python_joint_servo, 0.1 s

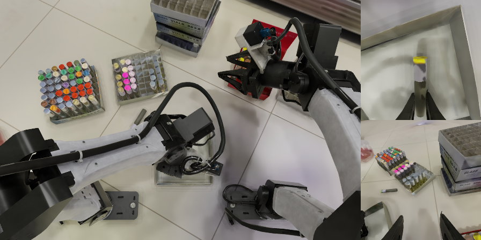R joints -6 73 47 -27 -57 -41, 301 -105 193, 41 80 -43, 86 -50 -12, 45. L joints -57 86 40 -40 8 53, 112 5 17, -7 -14 -99, -94 34 2, 13. Camera 4 1 710, 31 1 -95, 0 -100 -1
right.servo_j([-0.110, 1.275, 0.812, -0.469, -0.999, -0.711])
right.gripper.move(0.045)
left.servo_j([-0.988, 1.507, 0.705, -0.693, 0.143, 0.924])
left.gripper.move(0.013)

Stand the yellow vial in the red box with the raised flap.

right.servo_j([-0.097, 1.256, 0.802, -0.455, -0.981, -0.656])
right.gripper.move(0.044)
left.servo_j([-0.989, 1.481, 0.737, -0.741, 0.143, 0.924])
left.gripper.move(0.007)
